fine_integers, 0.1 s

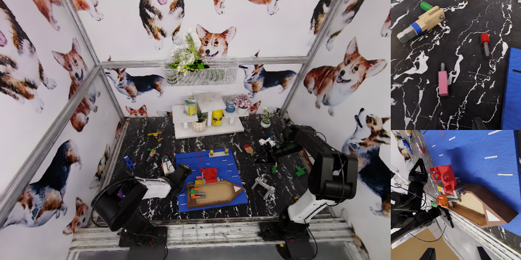R 268 -216 174, -1 82 -57, -25 -56 -79, 33. L 294 219 47, 75 32 -58, 38 -92 -3, 30. Camera -145 74 863, 66 -1 -75, -3 -100 -2
26790,-21600,17439,-21711,2656,1558,3270,29445,21865,4718,-25781,-4903,-13280,2990

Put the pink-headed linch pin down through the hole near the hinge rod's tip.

26589,-21510,17237,-21684,2701,1658,3276,29209,23137,4625,-24516,-6074,-14110,3008
